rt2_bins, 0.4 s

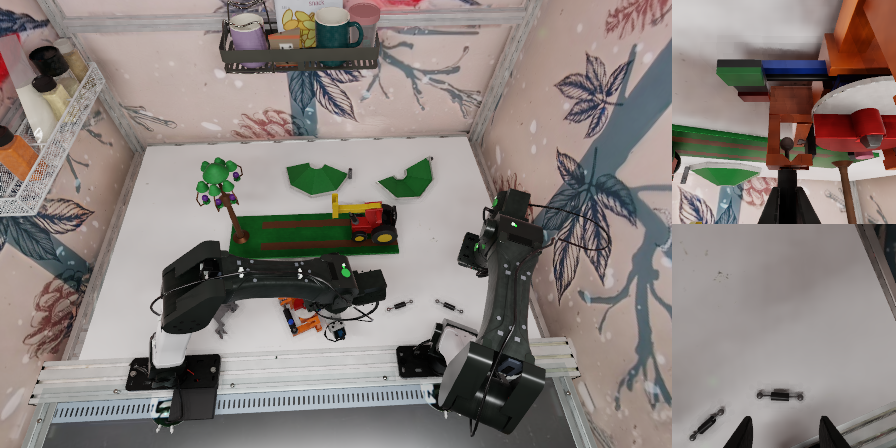R 178 -385 163, 30 -14 -94, -43 -90 -1, 41. L 173 -23 87, 54 21 -82, -38 93 0, 11. Camera -193 -48 893, 55 -3 -83, -4 -100 0

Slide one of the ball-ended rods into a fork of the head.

0 128 128 128 128 128 128 144 129 127 129 128 126 128 255
